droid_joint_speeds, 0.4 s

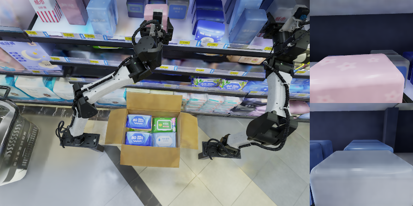R joints -16 88 87 12 -16 3, 483 -495 490, 98 0 18, 0 -100 -1, 76. L joints -58 123 130 12 -57 17, 411 -1 496, 98 -1 18, 0 -100 -2, 78. Camera -149 -21 966, 39 1 -92, 7 -100 2

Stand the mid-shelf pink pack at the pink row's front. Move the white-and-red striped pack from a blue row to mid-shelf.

[-0.04, -0.11, 0.07, -0.04, -0.03, 0.05, 0.36, 0.06, -0.09, 0.25, -0.02, 0.13, 0.26, 0.36]
